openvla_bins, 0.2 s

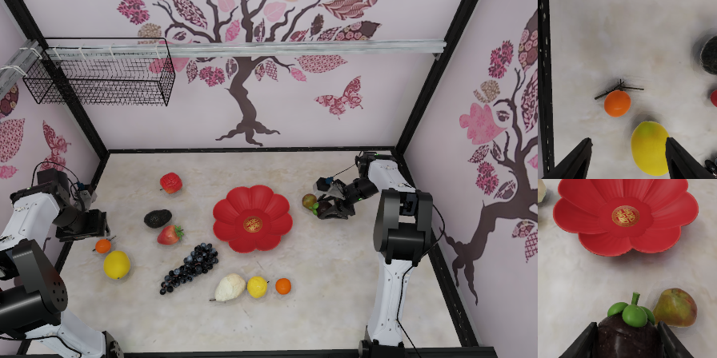R 165 90 970, -72 44 53, -3 -79 61, 56. L -489 153 883, 0 45 89, 99 -13 6, 65. Camera 889, 0 -64 -77

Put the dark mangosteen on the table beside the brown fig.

128 128 128 128 128 128 84 125 129 129 128 127 130 176
